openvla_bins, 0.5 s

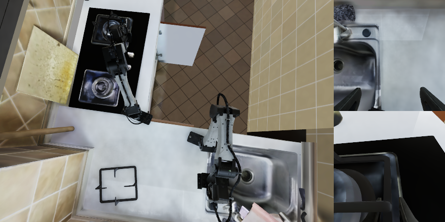R -278 -560 1138, 12 -76 64, 99 17 2, 25. L 204 372 808, -6 61 79, -99 -12 2, 83. Camera 1070, 0 -15 -99

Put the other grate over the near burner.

125 167 88 125 129 127 68 128 128 128 128 128 128 228
